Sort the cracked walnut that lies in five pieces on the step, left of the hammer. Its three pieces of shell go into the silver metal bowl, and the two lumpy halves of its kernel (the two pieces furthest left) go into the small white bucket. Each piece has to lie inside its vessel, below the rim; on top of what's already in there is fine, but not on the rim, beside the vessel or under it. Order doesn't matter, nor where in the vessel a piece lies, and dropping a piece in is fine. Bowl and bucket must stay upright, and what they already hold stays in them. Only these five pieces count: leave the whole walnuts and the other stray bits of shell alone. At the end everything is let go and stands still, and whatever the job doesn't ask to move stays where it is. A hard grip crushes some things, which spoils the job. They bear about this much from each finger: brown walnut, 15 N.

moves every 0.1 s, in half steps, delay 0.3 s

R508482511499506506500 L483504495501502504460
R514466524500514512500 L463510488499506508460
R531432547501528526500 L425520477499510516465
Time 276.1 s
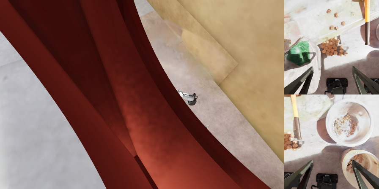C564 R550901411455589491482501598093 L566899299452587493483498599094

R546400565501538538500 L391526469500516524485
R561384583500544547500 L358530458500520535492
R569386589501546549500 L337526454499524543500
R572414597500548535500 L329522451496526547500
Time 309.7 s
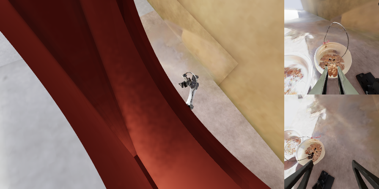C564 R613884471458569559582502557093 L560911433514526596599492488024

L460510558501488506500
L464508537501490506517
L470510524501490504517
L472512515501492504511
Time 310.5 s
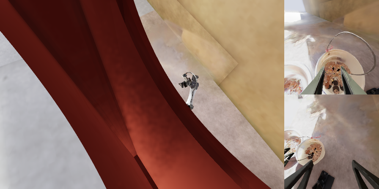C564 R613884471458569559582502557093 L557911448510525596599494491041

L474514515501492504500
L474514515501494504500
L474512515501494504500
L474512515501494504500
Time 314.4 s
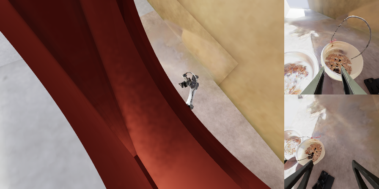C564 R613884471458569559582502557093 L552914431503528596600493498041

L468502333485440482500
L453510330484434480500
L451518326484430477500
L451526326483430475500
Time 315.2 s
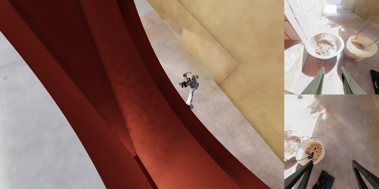C564 R613884471458569559582502557093 L536908376454537581584489553041

L455504325484428480500
L453502326484428480500
L453516328484428478500
L456526335486430476500
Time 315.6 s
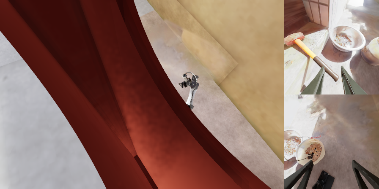C564 R613884471458569559582502557093 L527912348433550555557487581041

L462526342488432476500
L465522358488438480500
L467522370489442482500
L471530391491456485500
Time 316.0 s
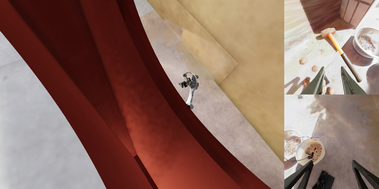C564 R613884471458569559582502557093 L517912322423558525525491597041

L471538408494468489500
L476542431497480492500
L475540452499488496500
L477526472500492500500
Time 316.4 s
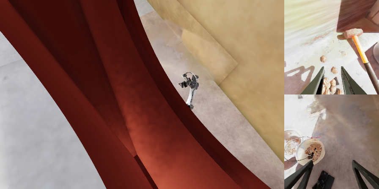C564 R613884471458569559582502557093 L509916304424564502499496600041

L478512481499496504500
L485498484499496506500
L490490488499496506500
L494488487499496506500
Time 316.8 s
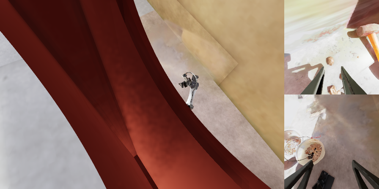C564 R613884471458569559582502557093 L505924298427569497494497600041

L496490489
L498492488
L498492488
L500494490
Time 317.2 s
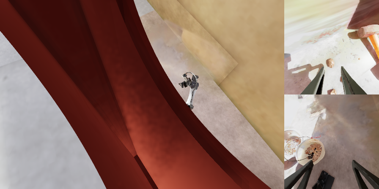C564 R613884471458569559582502557093 L504925297426568497494497600041

L500494490
L500494490
L500494490
L500494490
L500494490
L501496492
L501496496
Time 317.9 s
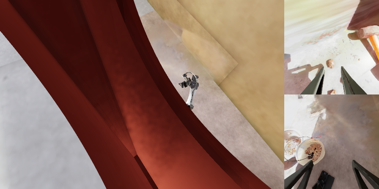C564 R613884471458569559582502557093 L504924297426567497493497600041

hold
hold
L496510499
L491524495
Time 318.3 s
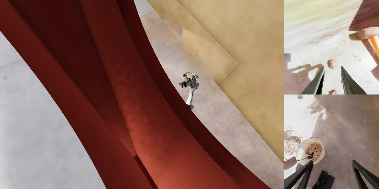C564 R613884471458569559582502557093 L504924296426567496492497600041

L487538494
L485554495
L489568496
L491568495
L500562498501500494500
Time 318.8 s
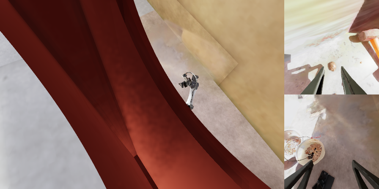C564 R613884471458569559582502557093 L502924296424565496492497600041

L504554499
L508546499501500492500
L510544500501500492500
L510536500501500492495
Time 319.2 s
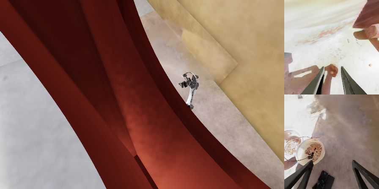C564 R613884471458569559582502557093 L500933295425566496492497600041

L510530500501500492495
L508526501501500494495
L508526501501500494495
L510526500501500494495
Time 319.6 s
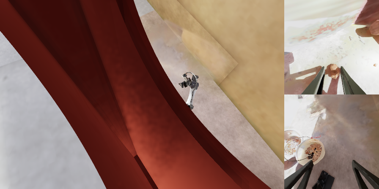C564 R613884471458569559582502557093 L500936295426567496492497600038

L510526500501500494495
L510526500501500494495
L510526500501500494495
L509526503501500494495
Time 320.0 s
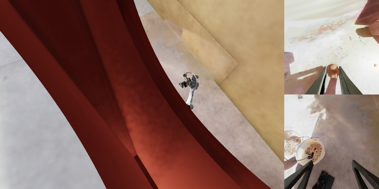C564 R613884471458569559582502557093 L500936295426567496492497600031

L511526502501502492495
L511526504501502492495
L511526504501502492495
L511526506503502491495
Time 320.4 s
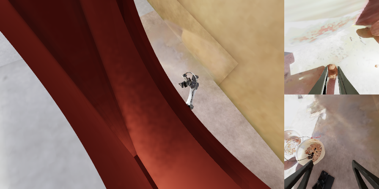C564 R613884471458569559582502557093 L500936294425566495492497600025

L511526506503502491495
L511526506502502489495
L513526506502502489495
L511526506502502489508
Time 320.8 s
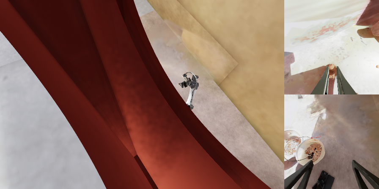C564 R613884471458569559582502557093 L500936294425566495491498600020

L511526506502502489500
L513526506502502489500
L511526506502502489500
L513526506502502489500
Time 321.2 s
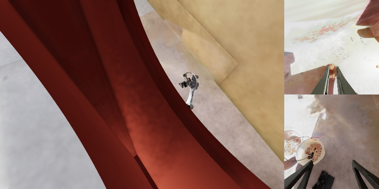C564 R613884471458569559582502557093 L500936294425566495491498600020

L511526506502502489500
L511526506502502489500
L513526506502502489500
L511526506502502489500
L511526506502502489500
L511526506502502489500
L513526506502502489500
L511526506503502491500
L511524506503502491500
L511526506502502489500
L511526506503502491500
L511524506503502491500
L511526506503502491500
L511524506503502491500
L511526506502502489500
L513526506502502489500
L511524506503502491500
L511526506503502491500
L511526506502502489500
L511526506502502489500
L511504506503504491500
L511484506503506491500
L512438508503512491500
L510392508501518496500
L506354535502524502500
L511346563502528502500
L521390618504530497500
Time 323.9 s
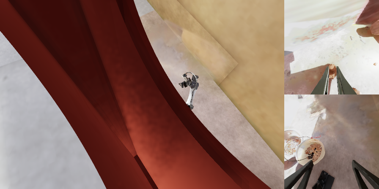C564 R613884471458569559582502557093 L501932294427568496492497600020

L526432660503532495500
L530480692505532493500
L530486692504528497500
L529480674503522504500
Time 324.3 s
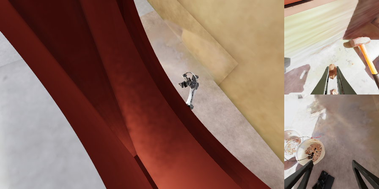C564 R613884471458569559582502557093 L499910301424565503502498600020

L523472663502518510500
L516468660502516514500
L513466662503516516500
L509464663505516517500
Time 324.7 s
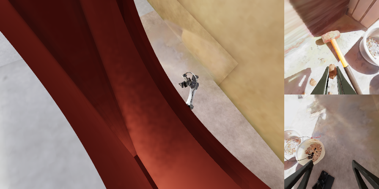C564 R613884471458569559582502557093 L502914333430569518521495598020

L507470663505514515500
L498486661504514513500
L490500662504514513500
L487518657504514513500
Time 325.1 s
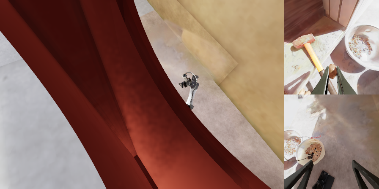C564 R613884471458569559582502557093 L505914358431568526532496595020

L487524653506516513500
L482528641507514515500
L478526630509514515500
L480520613509512515500
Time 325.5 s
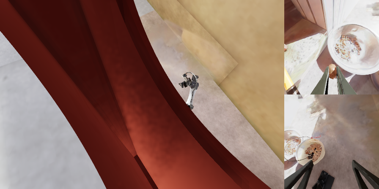C564 R613884471458569559582502557093 L506921388434567535544497590020

L480514603509512515500
L483504588509510515500
L486498580509508515500
L487490565508506513500
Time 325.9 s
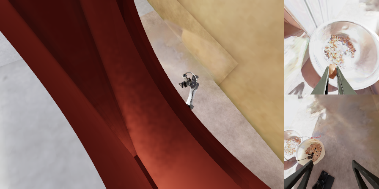C564 R613884471458569559582502557093 L505932407437566541552497585020

L487486555508506513500
L490478536506504511522
L492472524506502509522
L493468519506502509513
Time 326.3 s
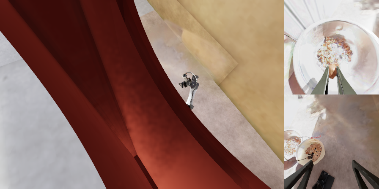C564 R613884471458569559582502557093 L504938417438564544556497583020

L495468519506502509500
L497472517505502507500
L497474517505502507500
L497474517505502507500
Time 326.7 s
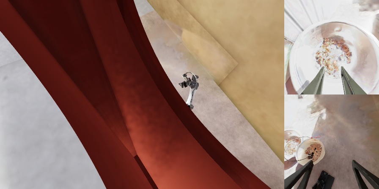C564 R613884471458569559582502557093 L503938419437563545557497582041

L497474517505502507500
L497474517505502507500
L497474517505502507500
L499476514503502508500
L500484512503502506500
L501492506
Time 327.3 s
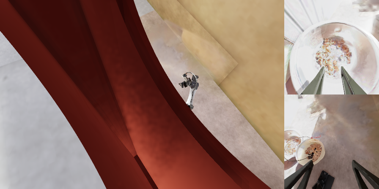C564 R613884471458569559582502557093 L503937419437563546557497582041

L500496502
hold
hold
L501486482500494500500
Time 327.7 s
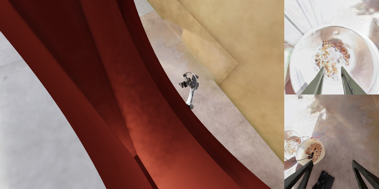C564 R613884471458569559582502557093 L503935421436560547557497582041

L502476465500488500500
L505452428500476498500
L512426396500466498500
L513390357500454500500
L511370332502446502500
L518384316502442498500
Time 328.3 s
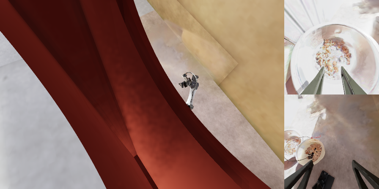C564 R613884471458569559582502557093 L503937420435561545555497583041

L529416312499442494500
L543458309496442489500
L553484310496442487500
L561498308496444487500
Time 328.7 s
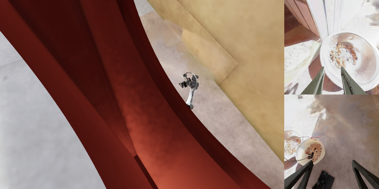C564 R613884471458569559582502557093 L503917396424559529532496595041

L563498308496444491500
L566498310497442492500
L566496313499442494500
L567500317499444494500
